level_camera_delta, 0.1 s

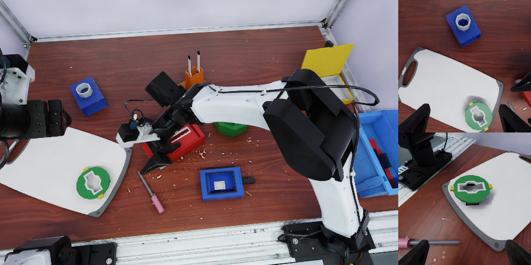R -159 551 206, -72 49 -49, -56 0 83, 89. L -320 421 234, -4 88 47, 100 0 10, 85. Camera 617, 0 90 44, 100 0 0

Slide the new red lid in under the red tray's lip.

R500503499500500499501 L500500500500500500501
